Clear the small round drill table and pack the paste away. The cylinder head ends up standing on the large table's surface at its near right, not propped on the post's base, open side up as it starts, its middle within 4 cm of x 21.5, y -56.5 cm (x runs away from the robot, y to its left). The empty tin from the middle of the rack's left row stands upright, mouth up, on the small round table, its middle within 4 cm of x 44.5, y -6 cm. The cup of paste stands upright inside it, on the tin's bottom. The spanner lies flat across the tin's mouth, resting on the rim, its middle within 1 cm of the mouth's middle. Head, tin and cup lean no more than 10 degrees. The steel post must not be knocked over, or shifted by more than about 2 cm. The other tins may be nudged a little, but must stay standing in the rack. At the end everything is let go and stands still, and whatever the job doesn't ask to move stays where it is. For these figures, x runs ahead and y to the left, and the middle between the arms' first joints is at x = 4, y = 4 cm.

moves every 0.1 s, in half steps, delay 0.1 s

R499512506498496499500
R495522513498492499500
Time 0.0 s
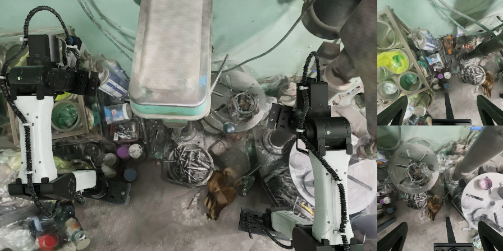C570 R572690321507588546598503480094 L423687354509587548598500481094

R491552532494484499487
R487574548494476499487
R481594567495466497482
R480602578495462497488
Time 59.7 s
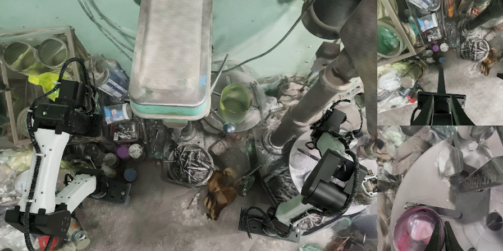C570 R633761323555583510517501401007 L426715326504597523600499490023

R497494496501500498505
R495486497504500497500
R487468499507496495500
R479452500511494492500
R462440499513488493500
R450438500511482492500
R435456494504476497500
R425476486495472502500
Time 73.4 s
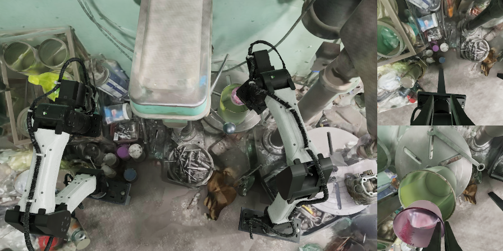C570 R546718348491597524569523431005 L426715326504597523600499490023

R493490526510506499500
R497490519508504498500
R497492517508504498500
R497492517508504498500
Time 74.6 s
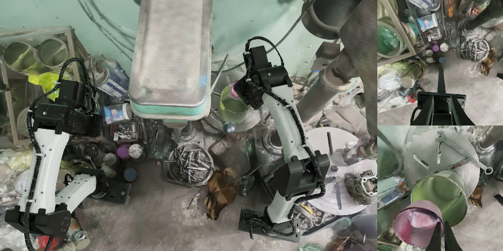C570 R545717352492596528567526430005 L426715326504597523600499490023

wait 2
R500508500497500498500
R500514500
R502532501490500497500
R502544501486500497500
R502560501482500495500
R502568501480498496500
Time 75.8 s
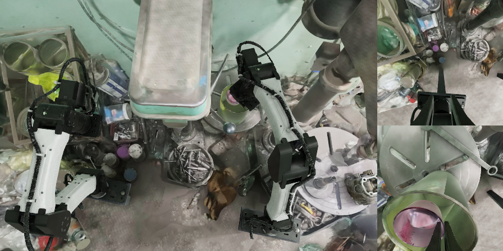C570 R545734354496599513568512427005 L426715326504597523600499490023

R496552500484498496500
R497544498486498497500
R497538498488498498500
R496536495488498498500
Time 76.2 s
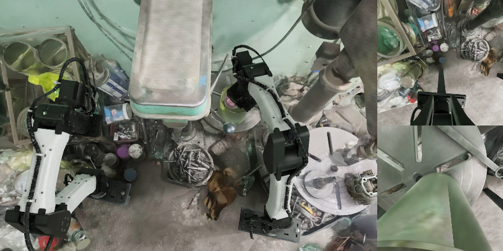C570 R544742355498600506568506427005 L426715326504597523600499490023

R497532494488498498500
R497530494490498497500
R499524493490498497500
R500518491492498498500
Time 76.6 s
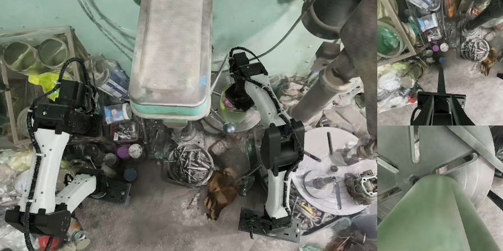C570 R544746355499600503568503427005 L426715326504597523600499490023

R501518489491498500500
R501518487491498500500
R501518487491498500514
R501518487491498500508
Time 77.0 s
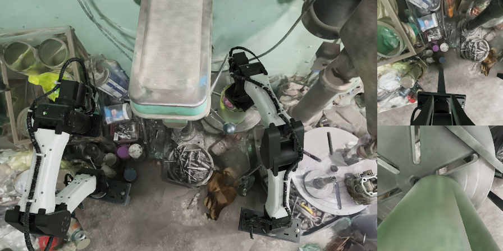C570 R544746356499600504569503427009 L426715326504597523600499490023

R501518487489498499500
R502518485489498499500
R502518485489498499500
R503518483491500500500
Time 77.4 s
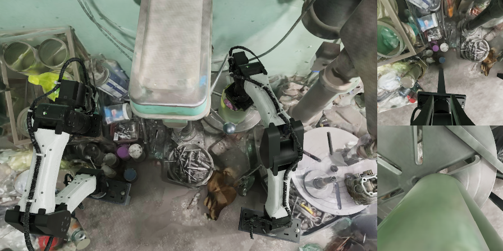C570 R544746356499600504569504427013 L426715326504597523600499490023

R503516483491500500500
R503510483491500500500
R503504483493500501500
R502486485499500502500
R502468485503500502500
R504442484510500503500
R505416482517500507500
R505386482525500509500
R505356487534500509500
R503342490539500512500
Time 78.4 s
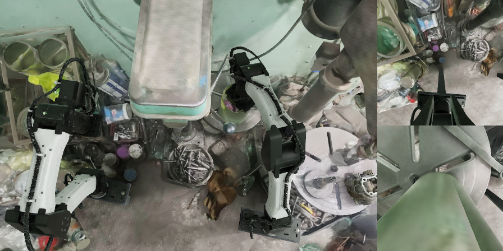C570 R544741355498600508569507428013 L426715326504597523600499490023

R505348487537500511500
R505376487531500510500
R505400487526500507500
R504424489519500506500
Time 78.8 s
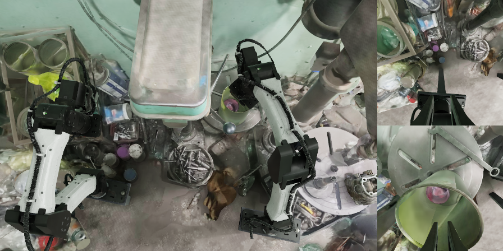C570 R544727355495598520568518429013 L426715326504597523600499490023

R503434490515500506500
R503440490515500506500
R503440490515500506500
R502438492515500506500
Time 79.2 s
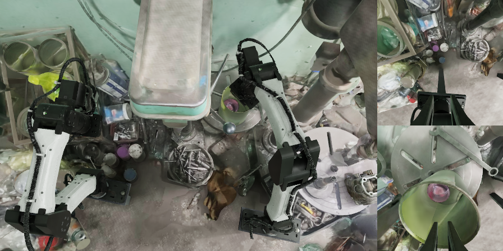C570 R544727354495598520568518429013 L426715326504597523600499490023

R503440490515500506500
R502442492515500506500
R501452494511500504500
R502472497507500504500
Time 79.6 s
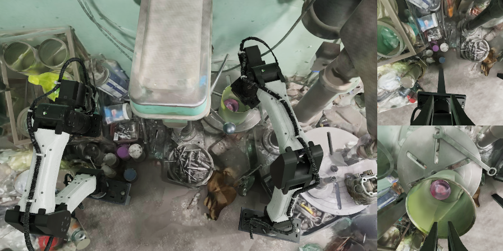C570 R544720353493596526568523430013 L426715326504597523600499490023

R501492498
hold
hold
hold
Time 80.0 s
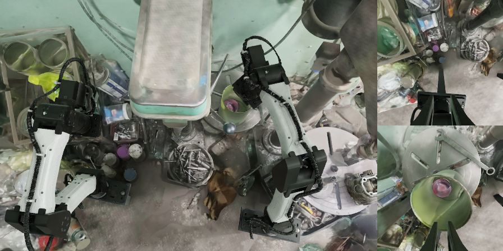C570 R545719353493596527567525430013 L426715326504597523600499490023

hold
R509502505505490496500
R520500504508482493500
R548502508518460487506
R568494517532442483506
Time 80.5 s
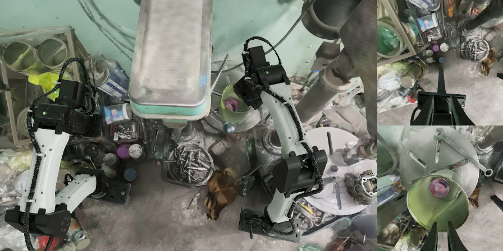C570 R548721351493597525573522435015 L426715326504597523600499490023

R579498528547422478508
R576504535557408472505
R563522539564400467507
R553534545569398463500
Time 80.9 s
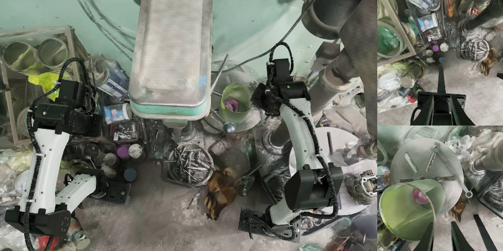C570 R564725348492592537593521468025 L426715326504597523600499490023

R543542551570400464506
R537540557573404463500
R521544569568420469500
R508548576562434475500
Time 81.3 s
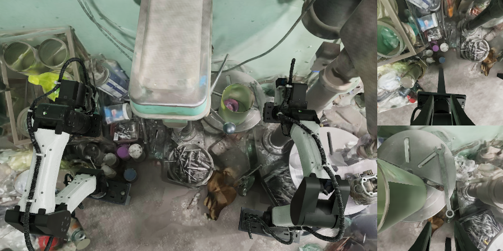C570 R574740347485585550599510513031 L426715326504597523600499490023

R493550583550454484500
R487568582537470491500
R485562567525484496500
R487546552520490497500
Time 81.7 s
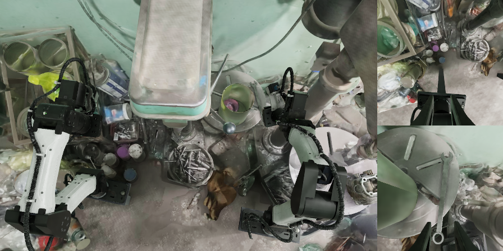C570 R574752354480579558595501531031 L426715326504597523600499490023

R490516543519494499500
R491502536518496501500
R490504526513496501500
R489510519509496500500
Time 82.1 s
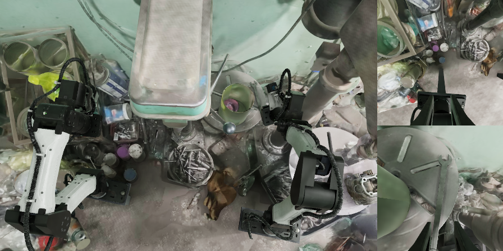C570 R575753358481576562595499531031 L426715326504597523600499490023

R488512514506496501500
R489514512505496503500
R488512509503496502500
R491504509
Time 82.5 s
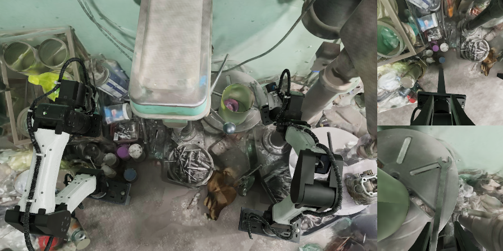C570 R574755358480575563595499532031 L426715326504597523600499490023

R494496510
R497494505
hold
hold
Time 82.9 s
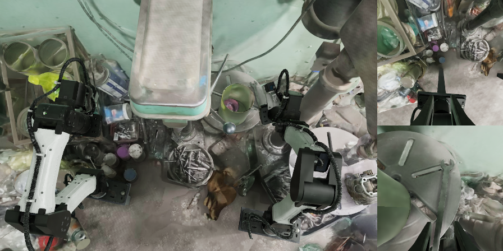C570 R573754360479574564594498533031 L426715326504597523600499490023

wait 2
R498506503
R497512505497498501500
R494526510493498501500
R490532517493498501500
R491526520493498501500
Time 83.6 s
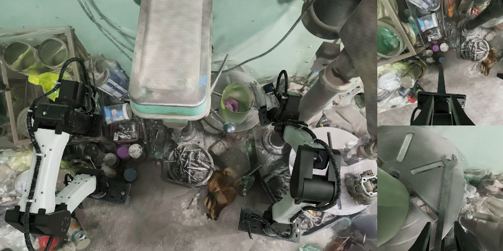C570 R573760359478577560594501534031 L426715326504597523600499490023

R494514527497498501500
R501502523
R501506514
R502506508
